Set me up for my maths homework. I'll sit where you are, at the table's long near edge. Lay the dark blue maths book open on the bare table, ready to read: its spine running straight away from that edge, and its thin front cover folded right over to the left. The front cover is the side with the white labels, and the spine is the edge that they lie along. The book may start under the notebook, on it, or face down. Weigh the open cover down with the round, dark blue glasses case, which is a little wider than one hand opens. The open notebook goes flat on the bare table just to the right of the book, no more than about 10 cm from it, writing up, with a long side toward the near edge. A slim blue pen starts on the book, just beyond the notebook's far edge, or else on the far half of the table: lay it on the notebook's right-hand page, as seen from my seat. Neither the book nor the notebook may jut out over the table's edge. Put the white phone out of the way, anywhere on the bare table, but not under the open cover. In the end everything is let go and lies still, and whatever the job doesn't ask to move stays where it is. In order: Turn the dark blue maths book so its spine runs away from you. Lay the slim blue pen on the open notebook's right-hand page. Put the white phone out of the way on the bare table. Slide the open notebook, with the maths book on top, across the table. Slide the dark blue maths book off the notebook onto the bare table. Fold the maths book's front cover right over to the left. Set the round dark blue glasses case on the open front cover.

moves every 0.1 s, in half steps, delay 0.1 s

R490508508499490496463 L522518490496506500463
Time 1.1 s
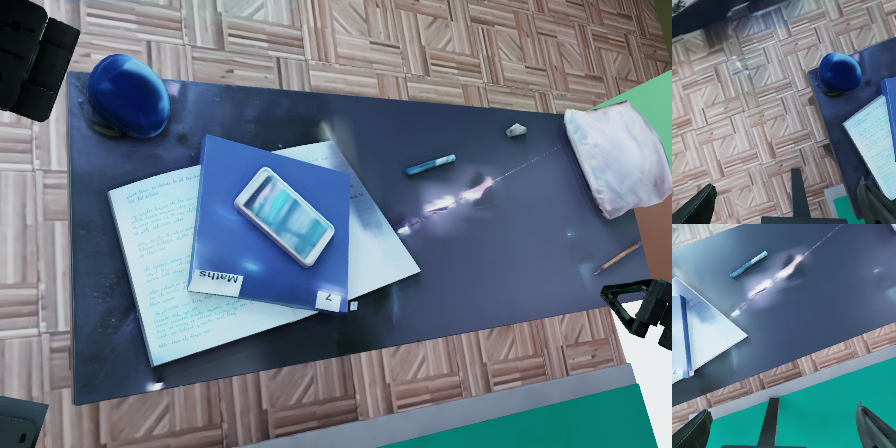C556 R661607277508588547598501481092 L483610308509588547598501479092

R483518517495480493463 L543538479489514500463
R475526525494472490482 L558548472487518501483
R475528529493466488500 L559544469489516500500
R474530527492464486500 L558540467492516501500
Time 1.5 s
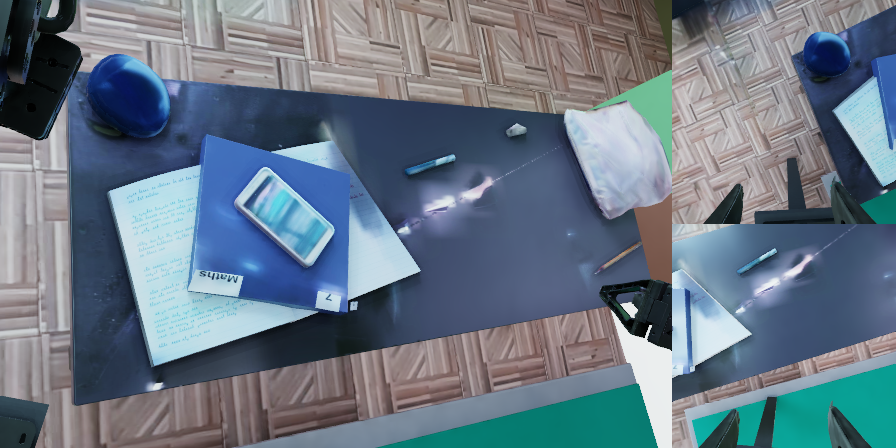C556 R658610279505588546599500489056 L491617305513592538596499471056

R476530526492464486500 L558542467492516501500
R474530527492464486500 L558544467492516501500
R475528529492464486500 L556544468490514502500
R477528528492464486500 L556544468490514502500
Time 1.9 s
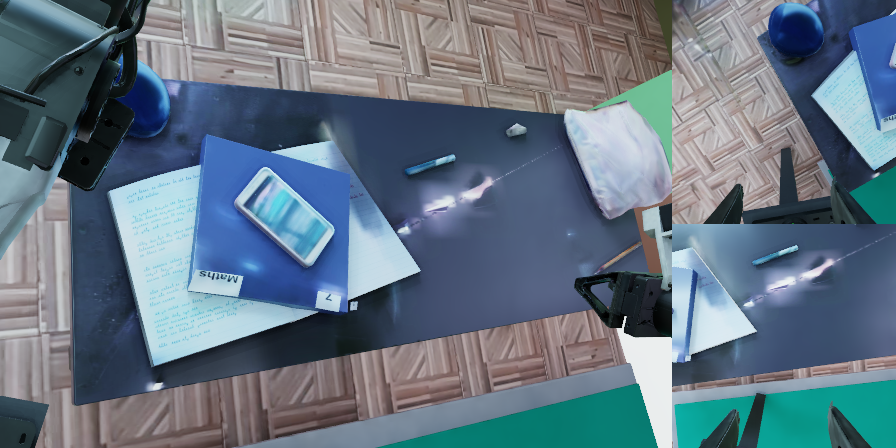C556 R653614283502590544600495506055 L501625300516594529592497460056

R477530528492462484500 L557544470492514501500
R474530527494462483500 L557546470490514502500
R474530527494462483500 L556548468489514504500
R476530526494462485500 L557550470490514506500
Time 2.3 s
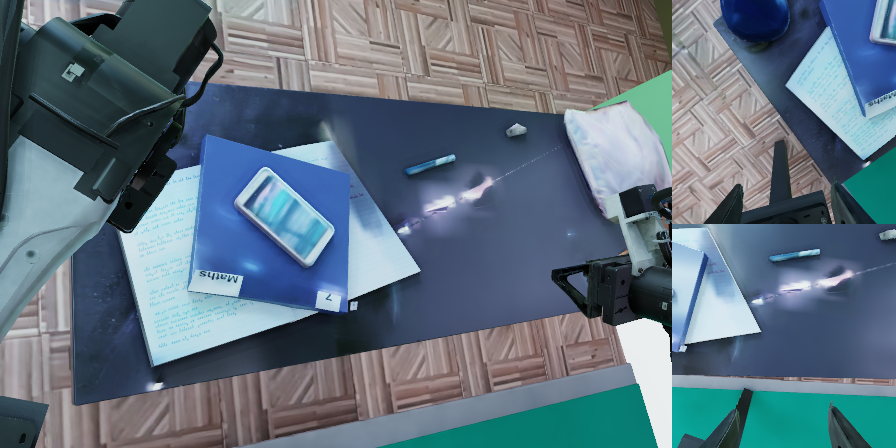C556 R649618287499591540597490524055 L511633295517596521587495450056

R476530526492462486500 L558556472488514507500
R474532527492462486500 L556556472488514509500
R472530528494462485500 L558554472488514509500
R472528528494462485500 L558554472489514511500
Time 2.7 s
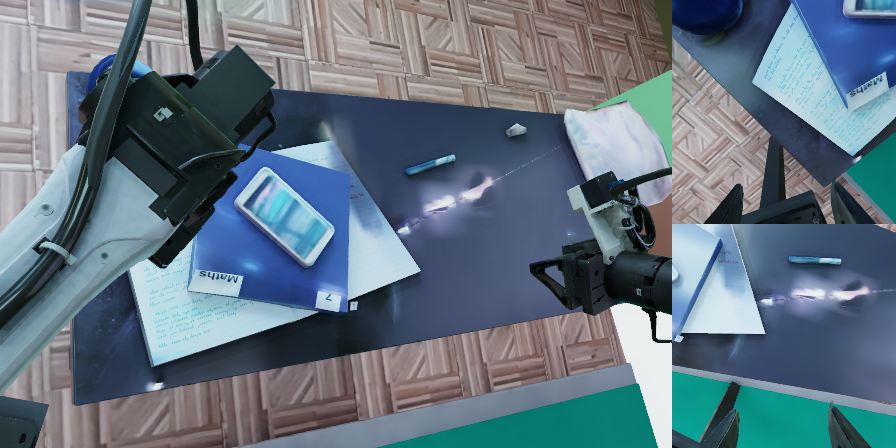C556 R645623291497593537590486541055 L521641290515598512581495441056

R474530527494462485500 L557554470489514511500
R475530529494462485500 L555556470492514512500
R475528529495462487500 L555558470492514512500
R475526529497462486500 L553558471492514512500
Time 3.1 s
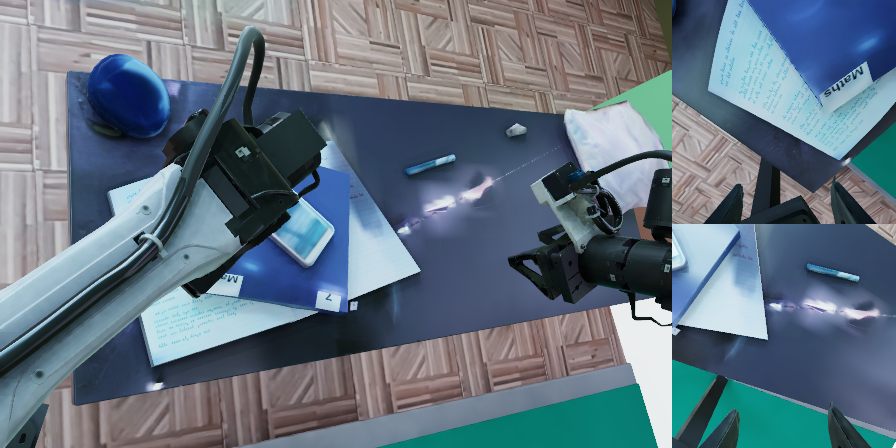C556 R641628295496595532581484557055 L531650285511599505575495434056

R474524532497460486500 L551562472492514514500
R472520532499460485500 L549564473494514513500
R472518532499460487500 L546566474496514512500
R468518540501456487500 L526544484497508508500
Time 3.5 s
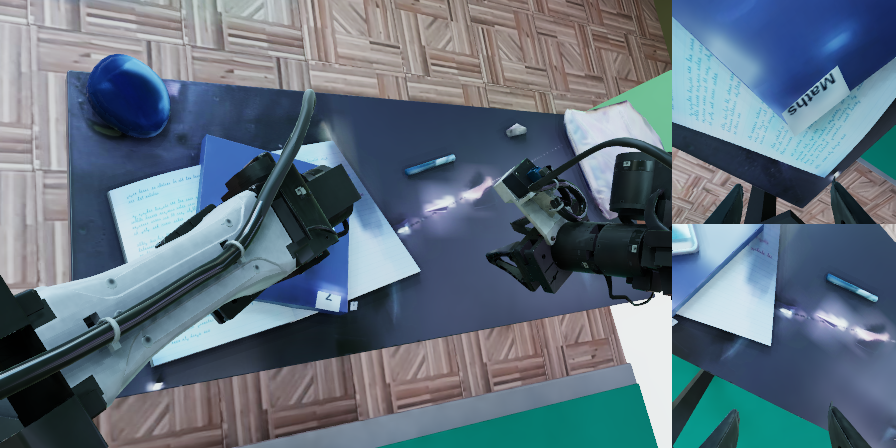C556 R637634298495596527569484571055 L541660281505600500568497427056

R464518546501450487500 L508522493498502505500
R460520552501446485500 L502506499
R460522552501444485500 L502504499
R460522552501442487500 L502504499
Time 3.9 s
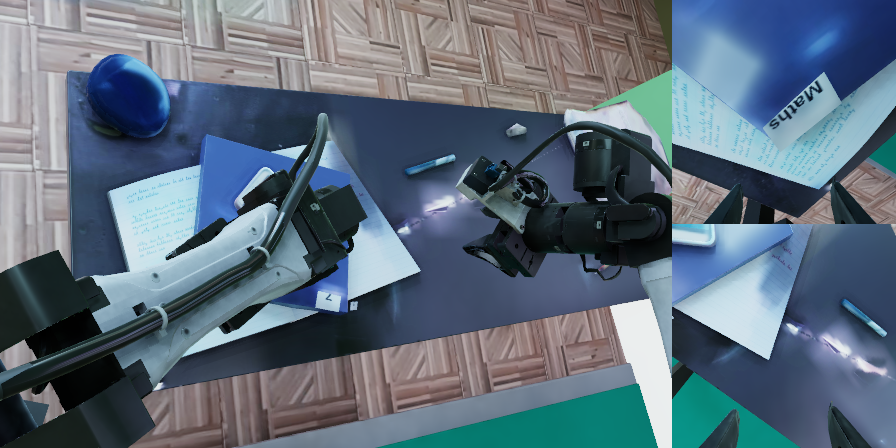C556 R631639303495598521550484585055 L543663280503600499566497425056

R460520552501442487500 L502504499
R457522551501442487500 L502504499
R457522549501440487500
R457524549501440487500
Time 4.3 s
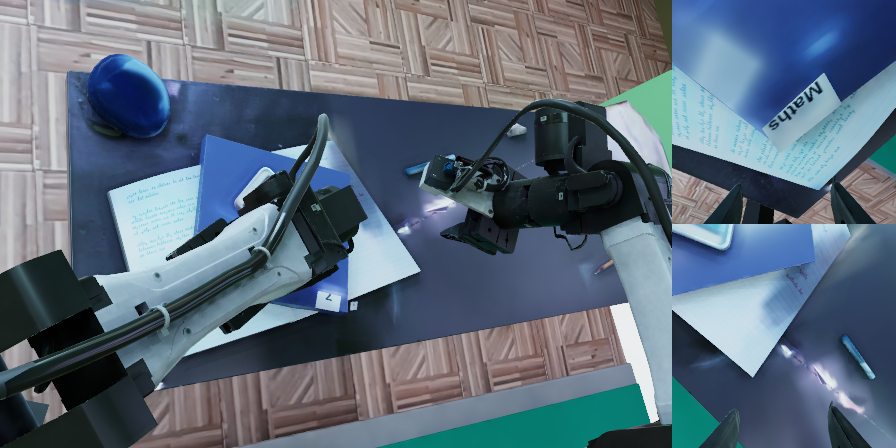C556 R625645310495598517524485596055 L543663280502600499567498425056

R458524548500440489500
R458526546499440487500
R457528544499440487500
R456530542498440488500
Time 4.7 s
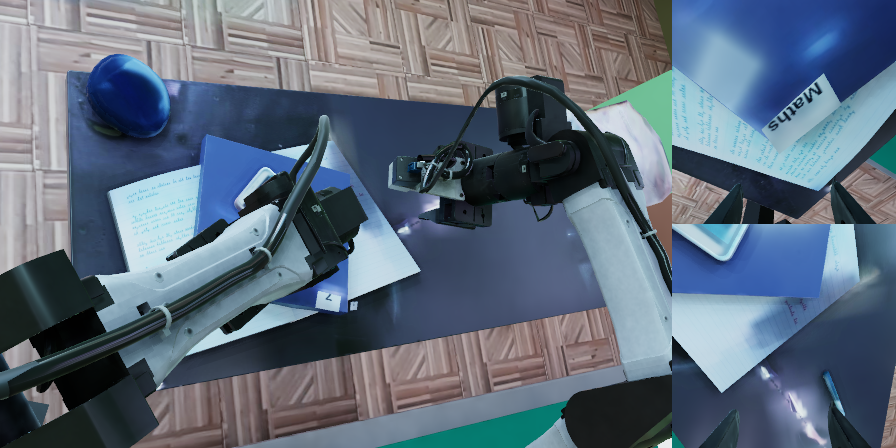C556 R619651318495599514497486599055 L543664280502600499567498425056

R456530542498440488500
R460532541498444490500
R464530535499448492500
R470526529499456492500
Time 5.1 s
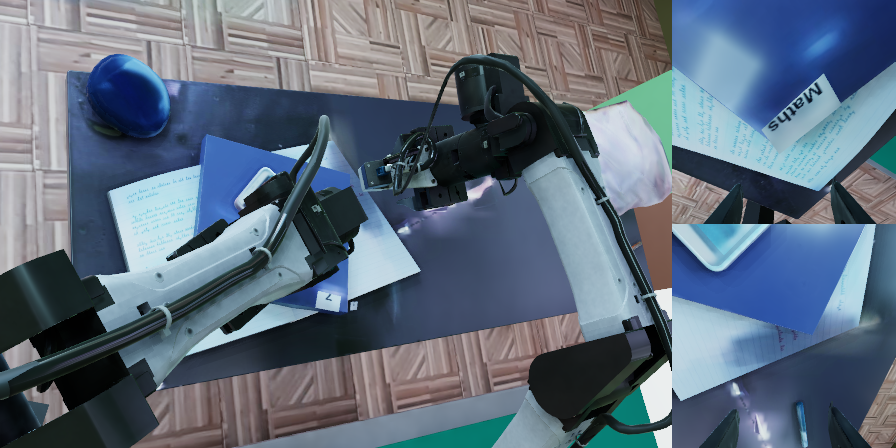C556 R613657324496599510470490595055 L543664280502600499567498425056

R480512520500468496500
R481510518502472495500
R481508518502476495500
R481512518500476496500
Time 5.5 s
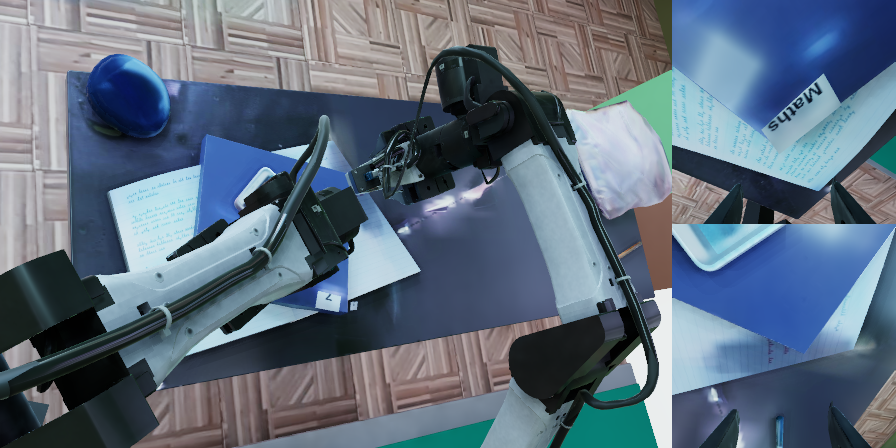C556 R610661326497600508457491590055 L543664280502600499567498425056

R480514514499478496500
R482514513500480496500
R482510515501480497500
R482510515501480497500
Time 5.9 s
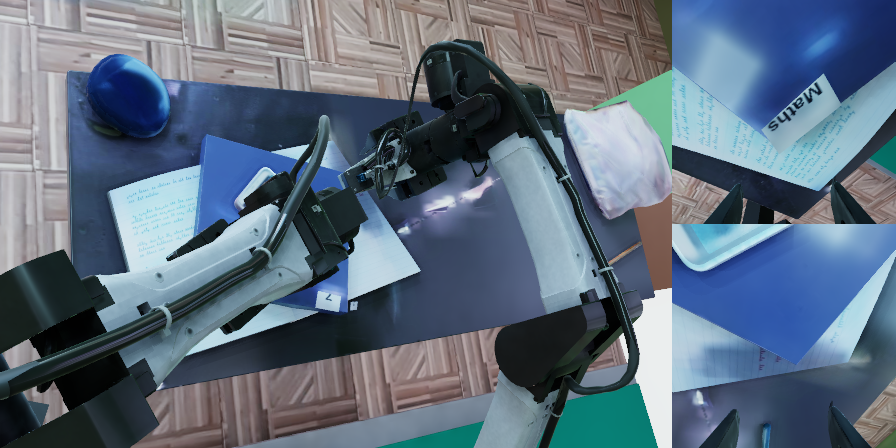C556 R608663328497600507449493586055 L543664280502600499567498425056

R485508512501484497500
R488506507501488497500
R489502504501490497500
R491500505501492497500
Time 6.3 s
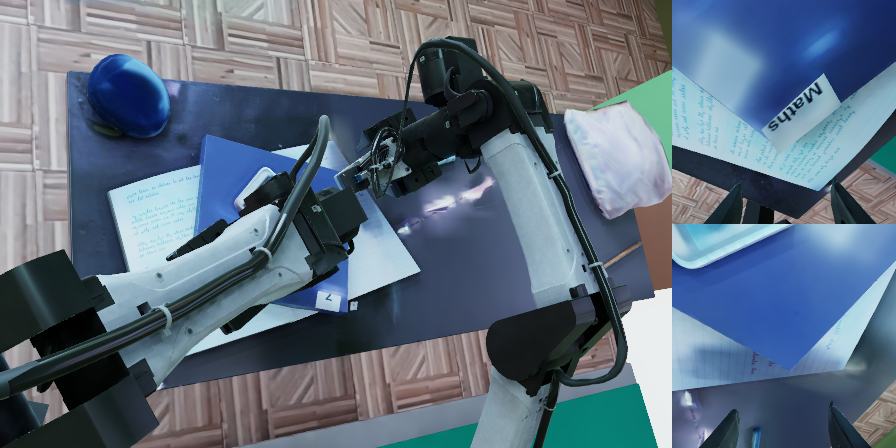C556 R607664329497600506445493583055 L543664280502600499567498425056

R491500505501492497500
R491502505501494497500
R493502503
hold
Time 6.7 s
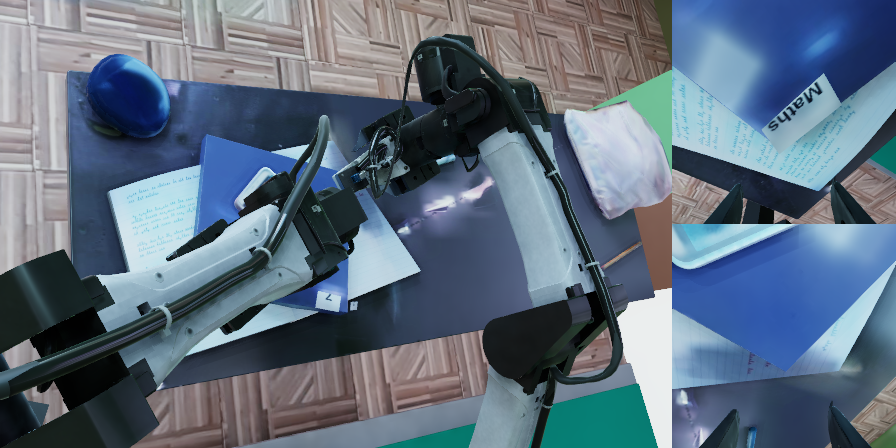C556 R606664330498600507443493582055 L543664280502600499567498425056

hold
hold
hold
hold
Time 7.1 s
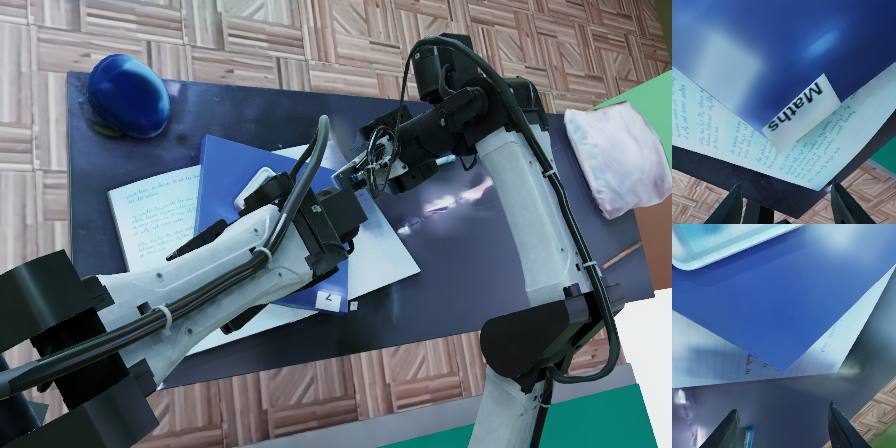C556 R606664330498600507442493582055 L543664280502600499567498425056

hold
R502530499 L499530503
R503560501 L497560503500502500500
R505558492 L492554501
R506542487 L489542498
R504532494 L497532503
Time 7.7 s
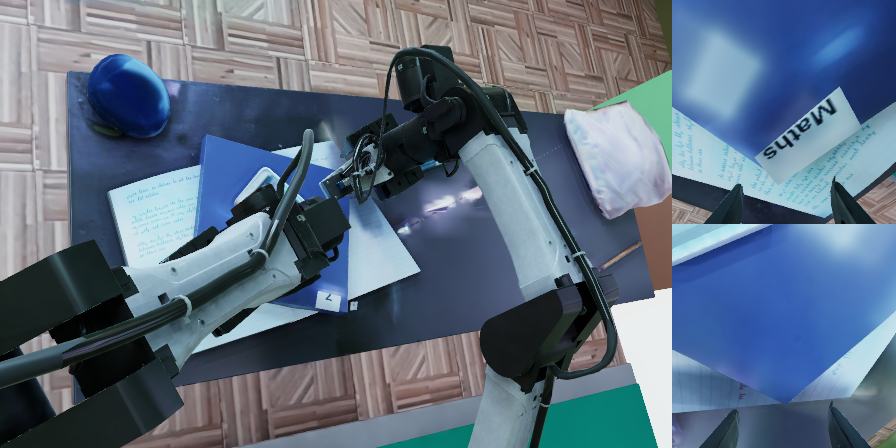C556 R606673330499600506442494582055 L543672280502600499567498425056

R503522492 L497522503
R505508492 L494512502
R504498494 L497502503
R505494496
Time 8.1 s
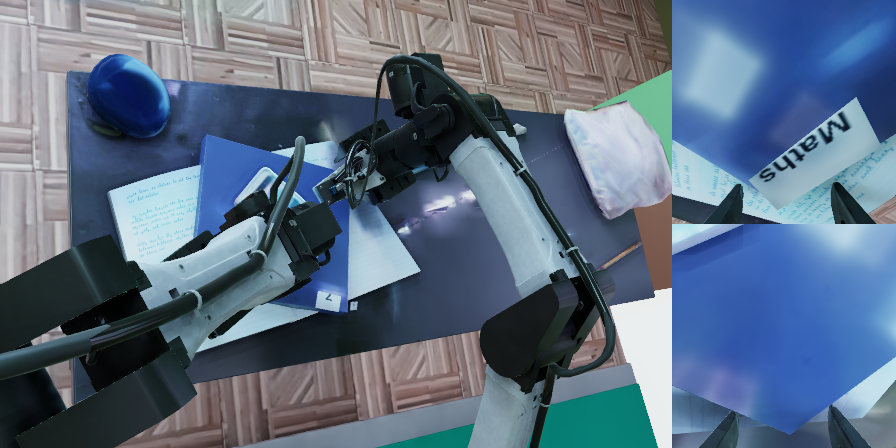C556 R606677330499600505442495582055 L543675279502600499567498425056

R505496496
R505494496
R490492485 L511498513
R476486477 L526498524
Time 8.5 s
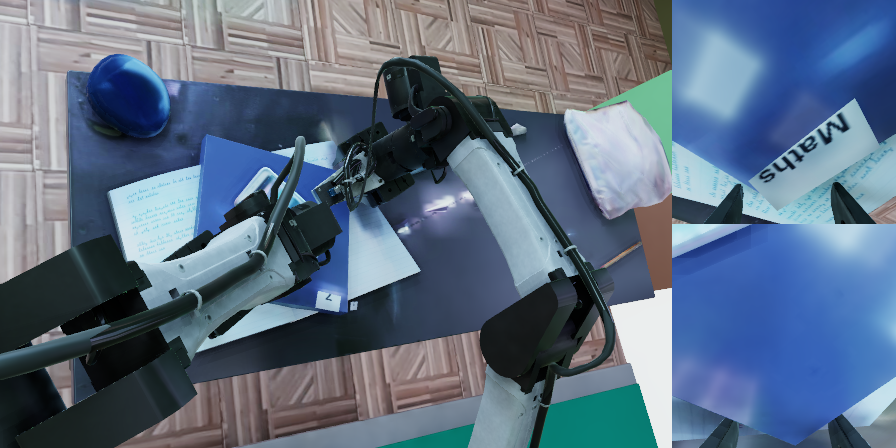C556 R606678329499600504442496582055 L543675280502600499566498425056

R476486464497504499500 L517494534502514499500
R479486461493510498500 L505484541505522496500
R480488458490512502500 L494480541505526496500
R481488462491508504500 L497480531505522496500
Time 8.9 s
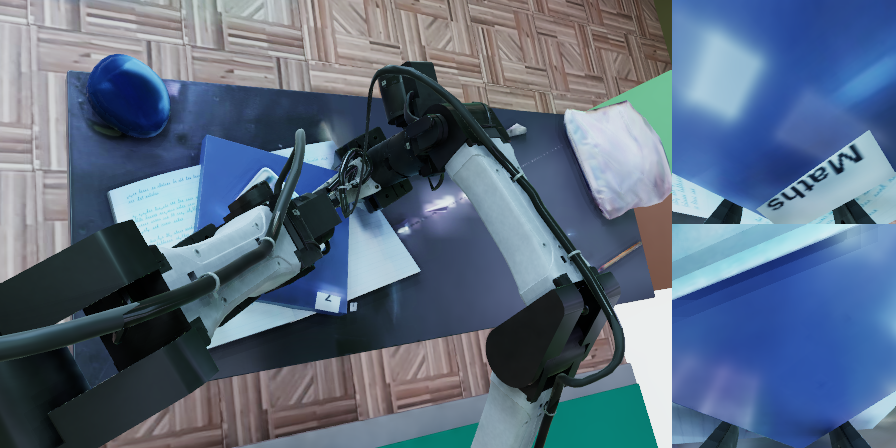C556 R605677327502600506444496583055 L543677283500600498561498421056

R482490458491510504500 L499480526504520494500
R482492458491512505500 L499480526504518494500
R482492458491514505500 L495480526505518496500
R478494459494516507500 L494480528505516496500
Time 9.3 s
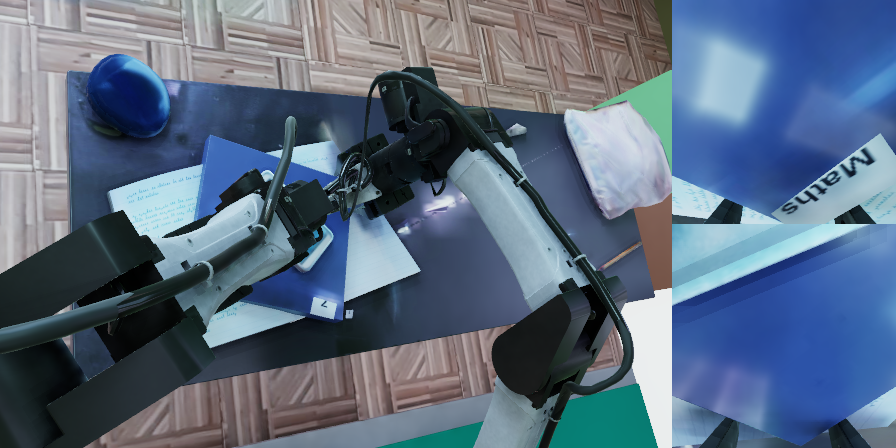C556 R606677324503600504449498586055 L541677285500600497552498415056

R478494459494516507500 L492480529505516496500
R478496459494516507500 L490480530507514495500
R478496465492510507500 L495480527507510495500
R476498471492506507500 L499480524509504495500
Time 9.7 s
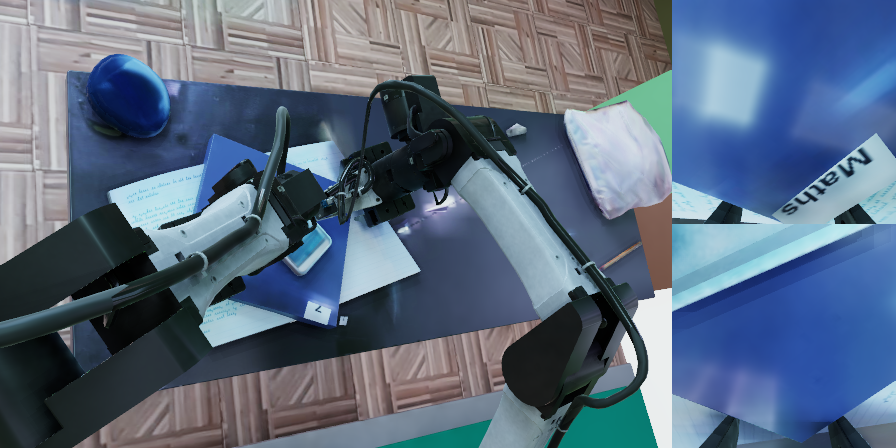C556 R606676321503600504456497590055 L540677287500600496545496411056

R477498474492502507500 L500480522509500495500
R477498474492502507500 L500480522509498495500
R477498474491500505500 L500480522509498496500
R477498474492500507500 L502480521509496496500
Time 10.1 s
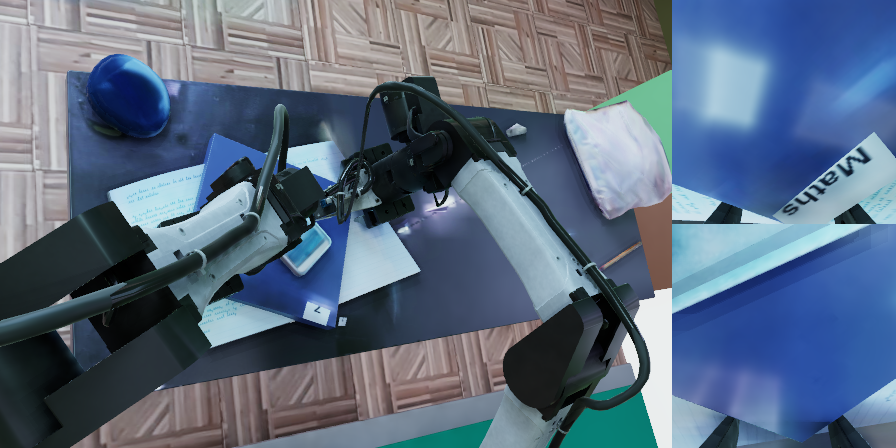C556 R606676321503600504458497591055 L539677287500600495542496409056

R478498476494498507500 L501482519509496495500
R480498480494498507500 L505482518507496495500
R479500484494496507500 L507486512507498495500
R479502489496496506500 L510492509
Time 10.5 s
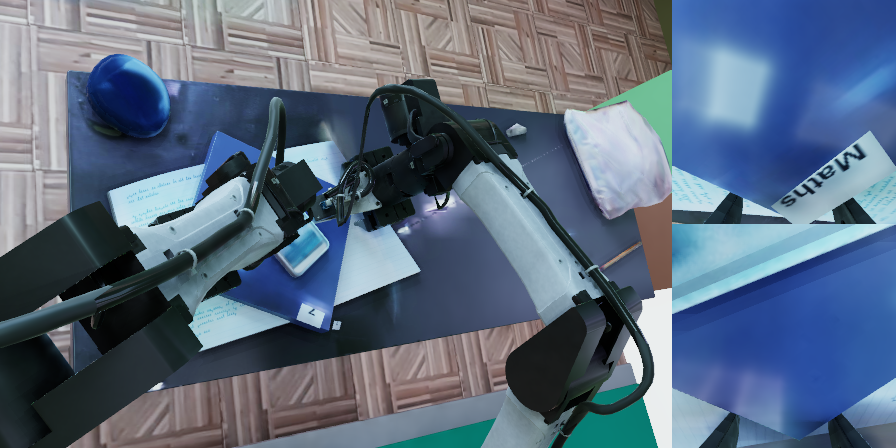C556 R606676319503600503459498591055 L538676289500600497543497410056

R479500489496496506500 L509492507
R479502491496496506500 L509492507
R479502491496496506500 L509492507
R482502492496496506500 L510494505
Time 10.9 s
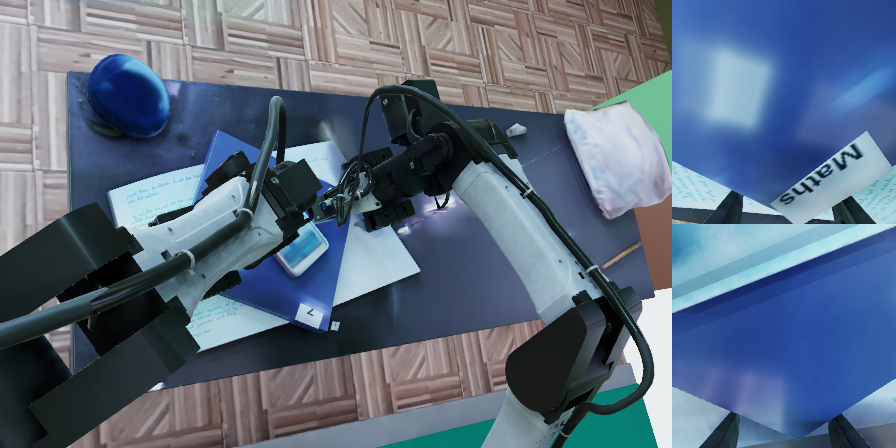C556 R606676319503600503460499592055 L538675289500600498543498410056

R482502492496496506500 L508496503
R483502494498496505500 L508496503
R483502494498496505500 L508496503
R483502494496496506500 L508496503
R483502494498496505500 L508496503
R483500494498496505500 L508496503
R483502494498496505500 L508496503
R483502494498496505500 L508496503
R483502494498496505500 L508496503
R483502494498496505500 L508496503
R482502475497512508500 L495498515501514497500
R480502454497526508500 L483498528501530497500
R478504438497538508500 L472500539500542500500
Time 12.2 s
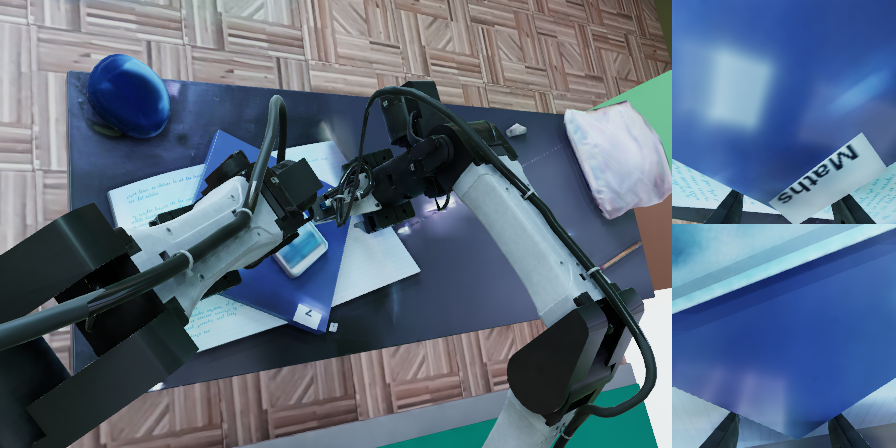C556 R606676317503600503463498593055 L538675290500600499541499409056

R474508433496544506500 L469504542500550500500
R472510432495548508500 L471504541501554502500
R470512432495550508500 L473506542501558502500
R466514434495552508500 L480506542501560502500
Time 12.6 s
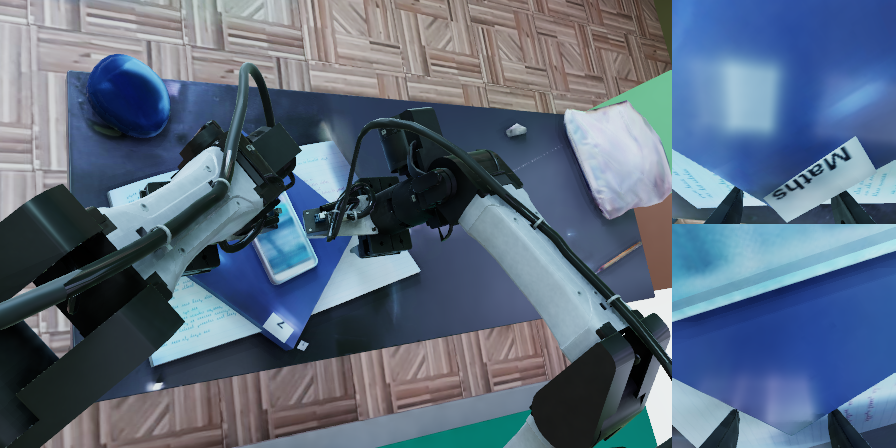C556 R605674307503600503483498599055 L533674298501600500522499402056

R464516434497552508500 L485510538496560501500
R461516438497554508500 L490514530493562503500
R462516440497554510500 L493522520488564502500
R460516447497554510500 L497528508484562504500
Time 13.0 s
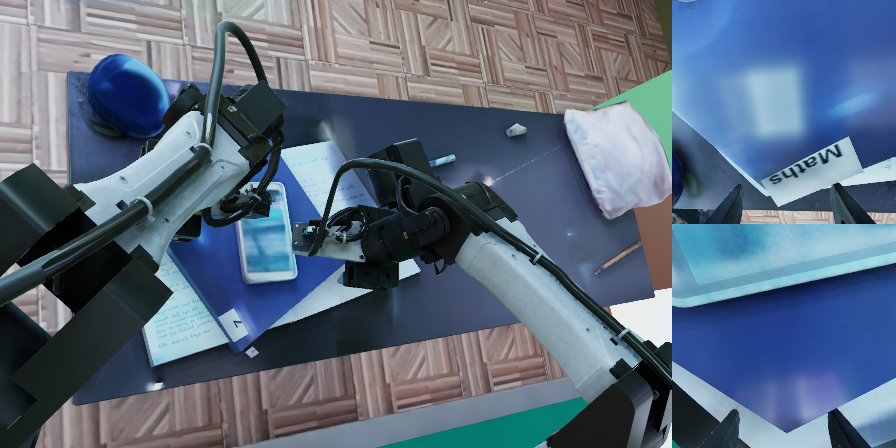C556 R600674295503600502507498600055 L530671310501600507498507400056

R466516455497550508500 L494536496481556505500
R478514470498546505500 L484544480476550511500
R495512491501536502500 L482546470474536510500
R498510501504532500500 L483544468474532510500
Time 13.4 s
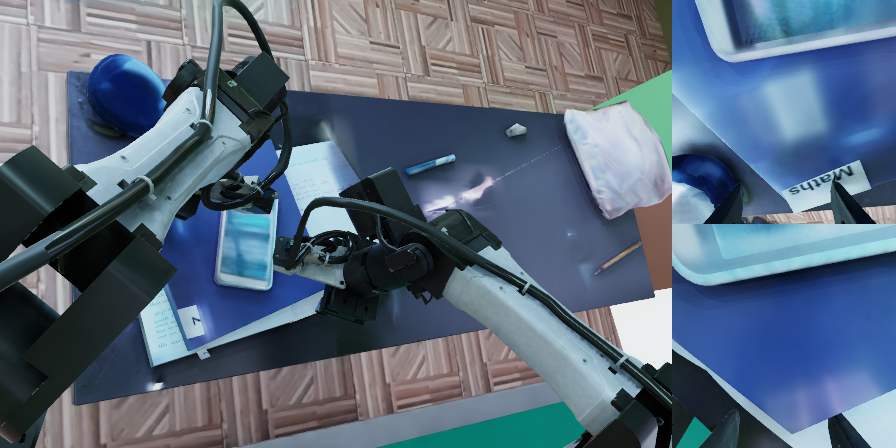C556 R594675285500600497526503597055 L533669317504599511476511404056

R498508505506528500500 L485546465474528510500
R497508503506526500500 L484546463474526510500
R498508505506524498500 L483546461474524510500
R499506509506522498500 L481546462474524510500
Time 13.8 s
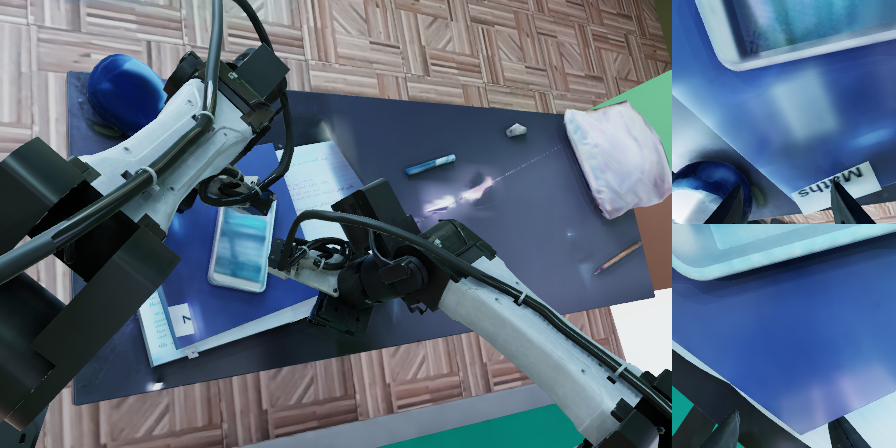C556 R592676282499600497535504593055 L533669319504599511467512406056

R499506509506522498500 L481546462474522510500
R499506509508520499500 L481548462472522511500
R502506512508516499500 L482548460472518511500
R505504519508514499500 L484548457473516508500
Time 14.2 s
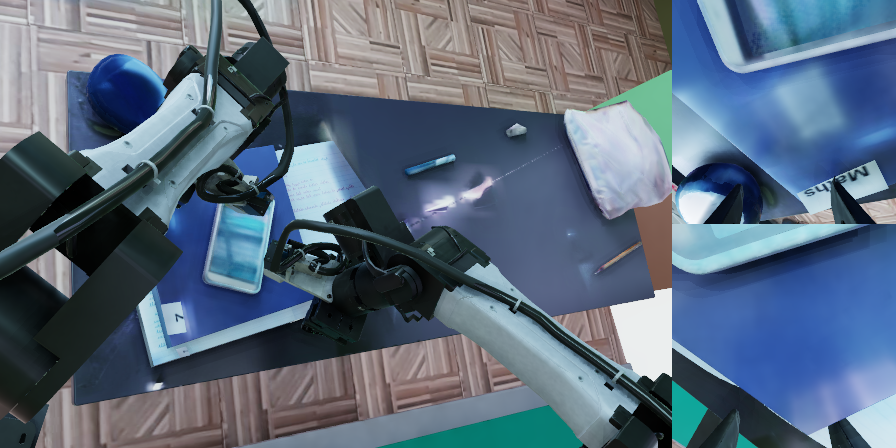C556 R590676279499600496542504591055 L534669321504599512461512409056

R507504525508512499500 L482548453473512508500
R508502527510510498500 L481548451471510509500
R509502529510508498500 L481548451471508509500
R509502529510508498500 L481546451471508509500
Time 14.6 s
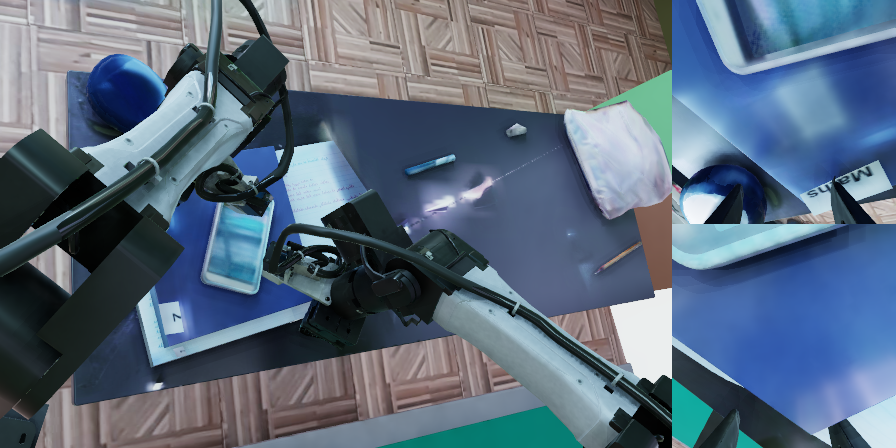C556 R590676278499600495544505590055 L533670321504599511458511410056

R509502529510506498500 L487538460477508507500
R510500526507506497500 L487534466481506507500
R510500522506504498500 L489532470485504506500
R511500517505502496500 L489530472485502506500
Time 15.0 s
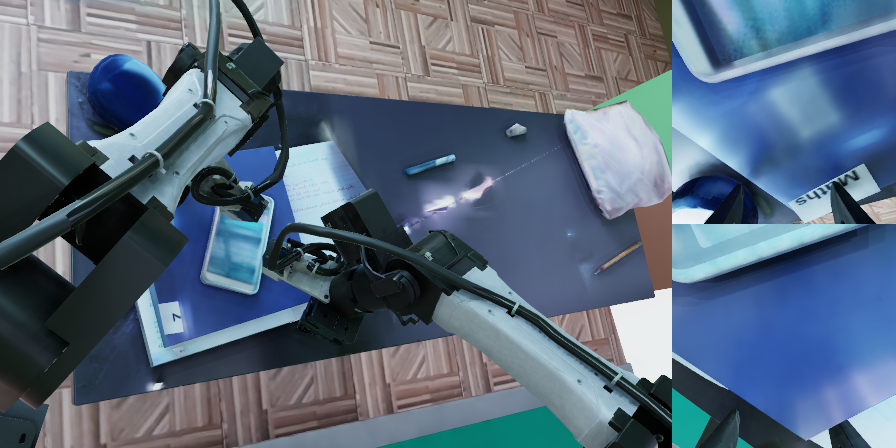C556 R590677279498600497545503589055 L533671320504600506456507411055

R510500515 L489530470486500508500
R511500511 L489530472488500507500
R508500510 L487530473488500507500
R505500509 L487530473488500507500
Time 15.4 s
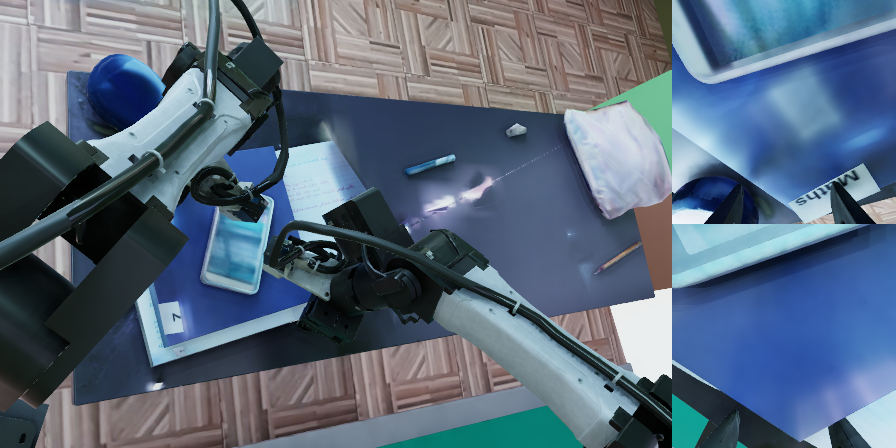C556 R590677280498600498545502589055 L533671320504600506455507411055

R505500507 L489530472488500507500
R502500506 L487530471486500508500
L487530473488500507500
L489530472488500507500
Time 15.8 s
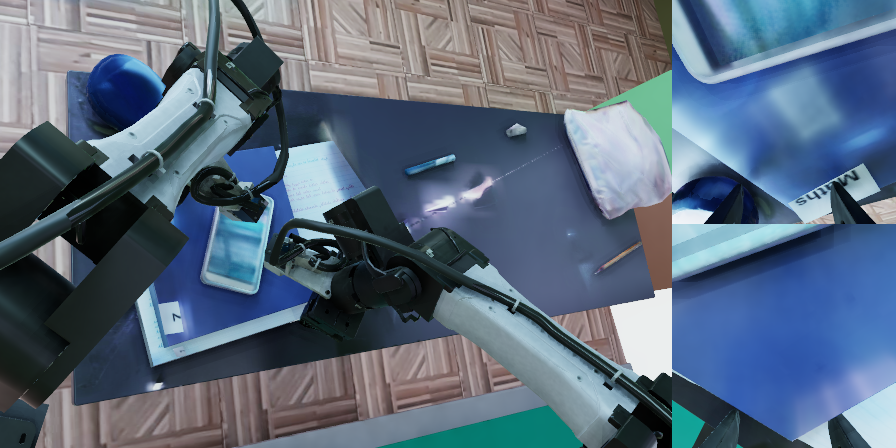C556 R590677281499600499546501589055 L533671320504600506455507411055

L489530472488500507500
L500500500500500500500
R500500500
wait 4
R514496492 L497482499
R526492484 L495462498
R531458480 L492432497
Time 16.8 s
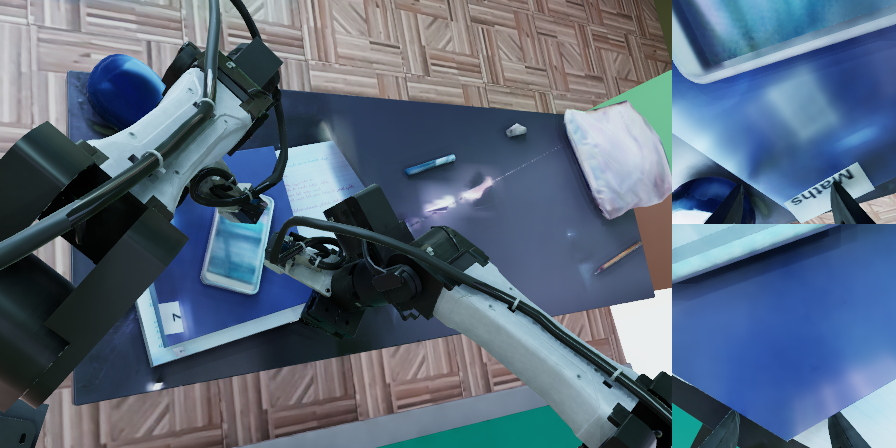C556 R591677282499600500546501589055 L532671318502600503455504411055

R530422473 L496406506509500495500
R517398483 L497418499509490479536
R499390503511500506500 L497436493511478466536
R493424509511500506500 L498456490508480471517
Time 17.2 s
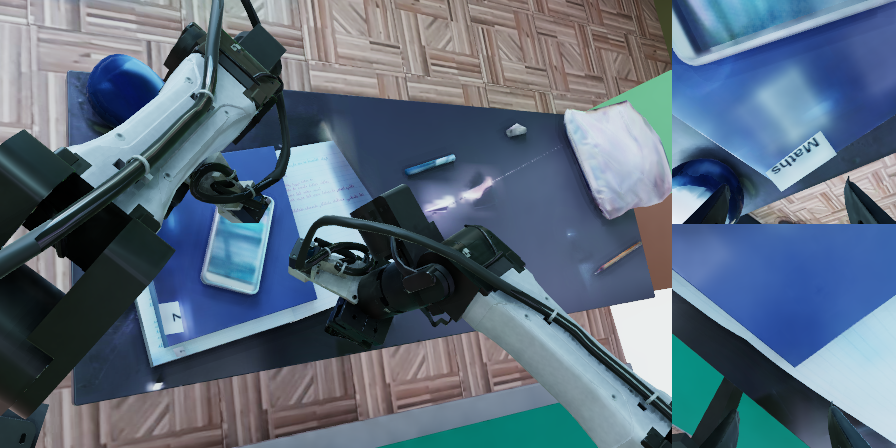C556 R596667278502600496546503589055 L530664316504600500457501410082

R509460522510516505478 L494476474501476470500
R525484531509532501478 L495484470499472464500
R537488541510546498489 L489482461497466458500
R539492547510554498500 L493476460495464455500
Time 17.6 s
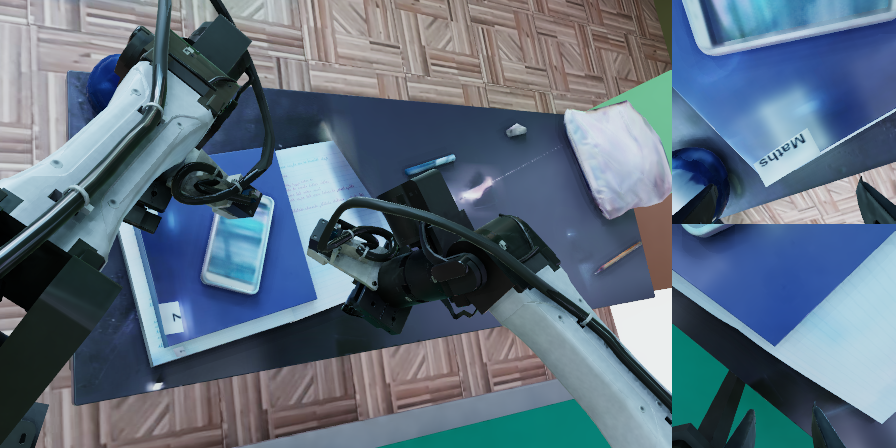C556 R598660282500600500552500585034 L527663312519598500468506405091

R539496547509556496500 L494478457495466453500
R539502547507558497500 L496480456494466451500
R538502550510558498500 L496480456494468451500
R537500552510558498500 L497480454494468451500
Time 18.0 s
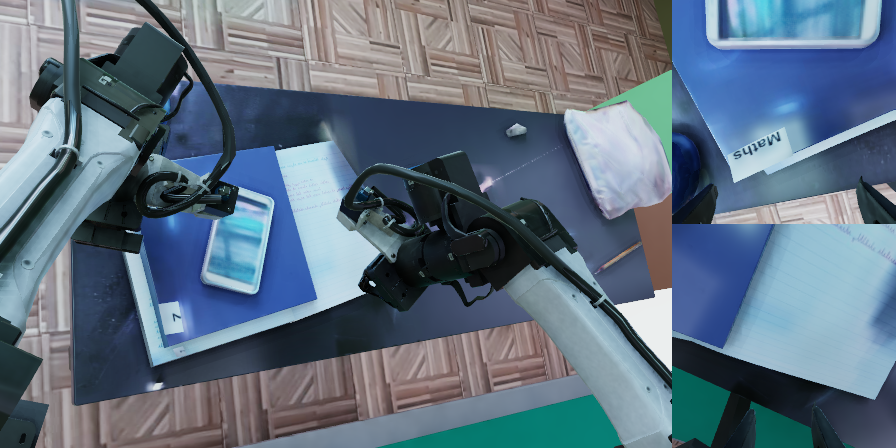C556 R604660289502600503573496569034 L524664306539592503487509401091

R537500552512558498500 L495480455495470448500
R537500552512558498500 L495480455495470448500
R537500552512560498500 L497480452497472448500
R538500554512560498500 L497480452497474448500
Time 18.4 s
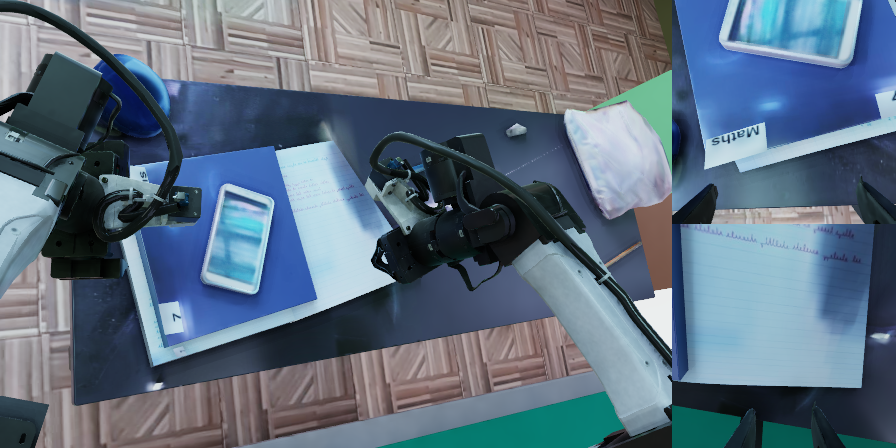C556 R611660297505600506588493546034 L521664298559580510506508400091

R538500554513560499500 L497484452497476448500
R540500553513560499500 L495488453499476447500
R538498550515558499500 L497514452500480449500
R536498548514554497500 L497536454502482448500
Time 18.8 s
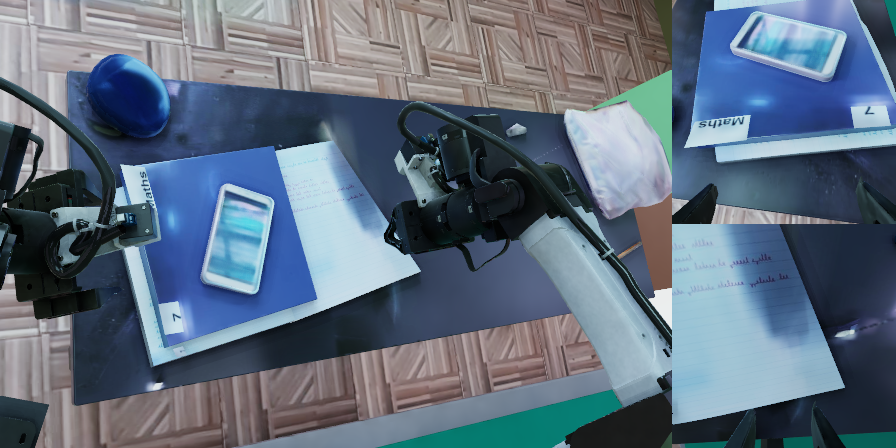C556 R617661305508599509598490519034 L518666291575563521522505403091

R527498537512544498500 L500536460499488458500
R530500540512546498500 L506514470496496472500
R534500545513550499500 L508492488501500485500
R541500551513556499500 L507488497503502490500
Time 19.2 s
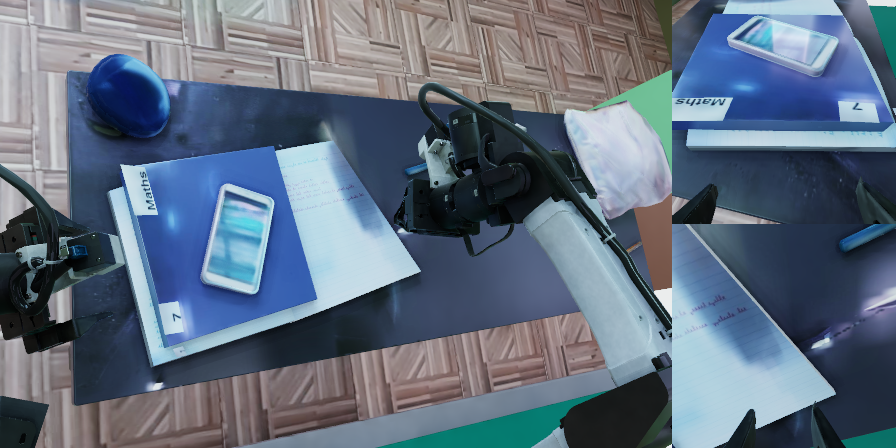C556 R621661312511599512599489497034 L518673285583549525530499405091

R543500550515558499500 L503492497502500495500
R542500548515558499500 L501494497
R541500546512560498500 L502496499
R543500546512560498500
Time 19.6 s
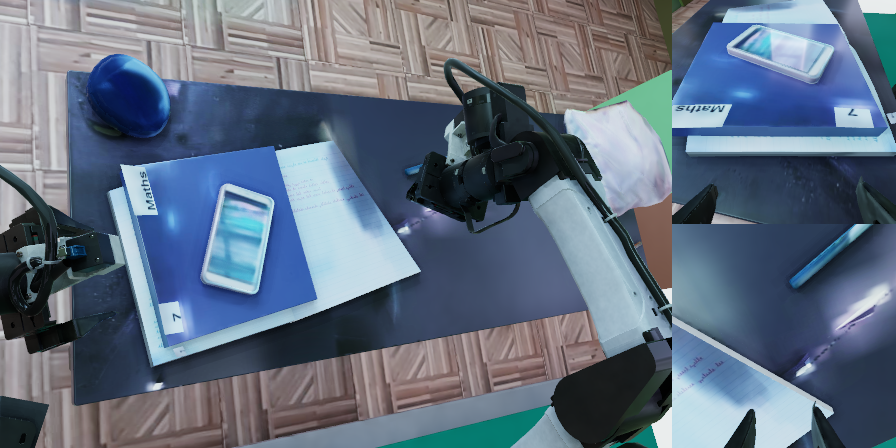C556 R628661321515598515595490471034 L518672285585547525529499404091

R543502546515560499500
R545500545515560499500
R544500543515560499500
R545502545516560498500
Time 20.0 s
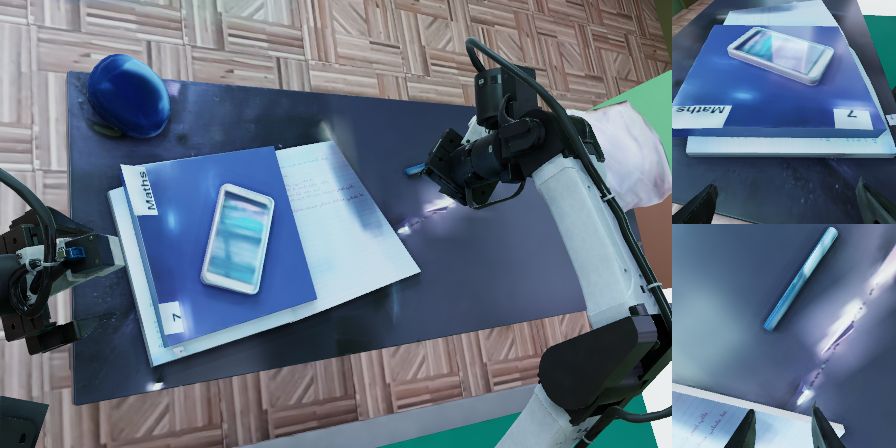C556 R634661329519597516583493445034 L518672285585546526530499405091

R545504545514560497500
R542508542514558497500
R538510539514552497500
R532510528512544498500
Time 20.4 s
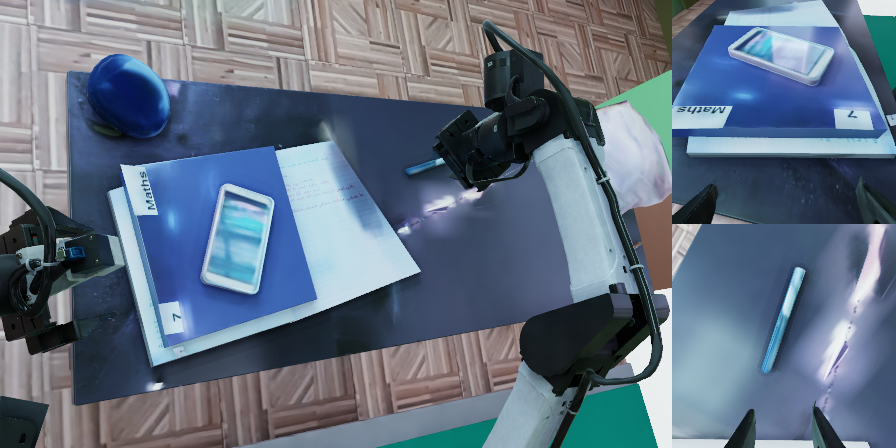C556 R640662337523596517566497425034 L518671285585546526530499405091

R522506517509532496500
R518504514507528497500
R518504513506524498500
R518508514507524497500
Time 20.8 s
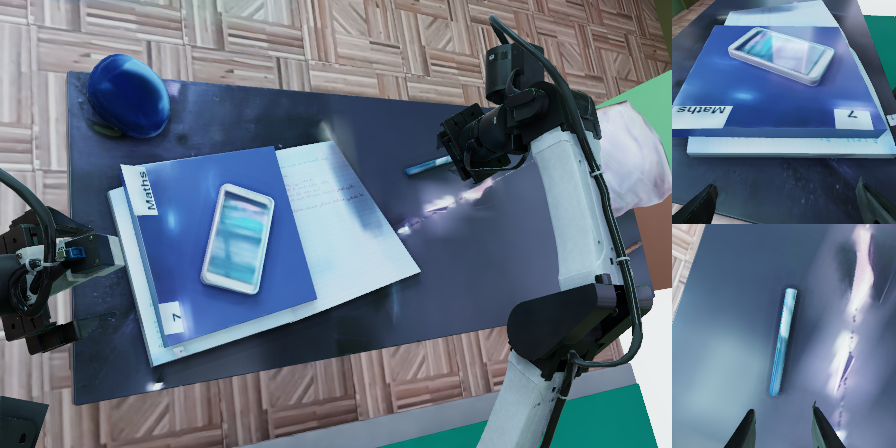C556 R643663340526595517554501416034 L518671285585546526530499405091

R520510512505522496500
R520508512505522496500
R518508513505520496500
R517508511505520496500
